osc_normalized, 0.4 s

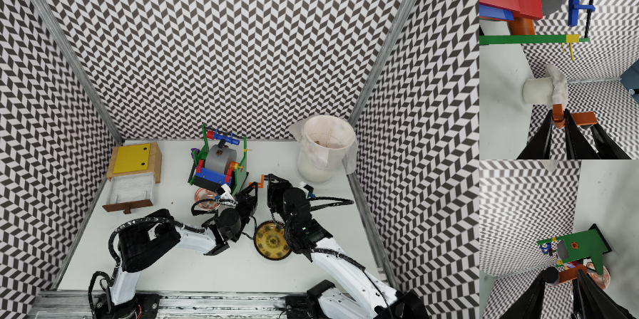R 336 -160 227, 92 30 -27, -28 0 -96, 45. L 345 -108 185, 90 -42 8, -8 1 100, 18. Camera -103 -68 887, 63 2 -78, 1 -100 -1

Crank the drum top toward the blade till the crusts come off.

[0.000, 0.000, 0.000, 0.002, -0.003, 0.002, 0.06, -0.003, -0.005, 0.000, 0.003, 0.000, -0.008, 0.99]
